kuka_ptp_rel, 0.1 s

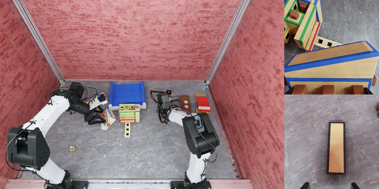R joints 18 107 62 -4 20 24, 458 -216 59, 69 -14 -71, -21 -98 -2, 47. L joints -7 94 79 -64 44 56, 310 148 180, 4 -70 -72, -93 -29 23, 77. Camera -126 -62 893, 64 0 -77, 0 -100 0

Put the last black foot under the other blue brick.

R: PTP_REL {A1 -0.21, A2 0.77, A3 0.22, A4 0.52, A5 0.00, A6 -0.09}
R: GRIP(47.1)
L: PTP_REL {A1 0.08, A2 -0.12, A3 0.01, A4 -0.05, A5 -0.01, A6 0.03}
L: GRIP(36.9)
